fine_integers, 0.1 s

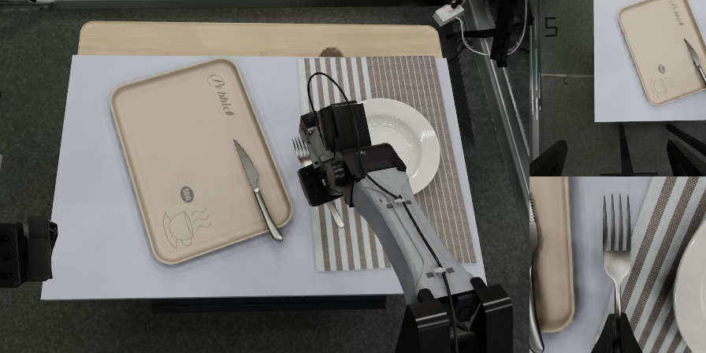R 419 -140 60, 25 10 -96, 35 -93 0, 7. L 276 270 304, 48 -2 -88, -1 -100 1, 92. Camera 149 2 852, 33 -5 -94, -2 -100 5
41928,-13951,6019,-30098,-5511,-4139,665,27574,26999,30384,30289,-122,7712,9220

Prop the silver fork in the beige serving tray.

41284,-10369,7299,-30220,-4704,-4883,0,27578,26996,30396,30286,-124,7720,9220
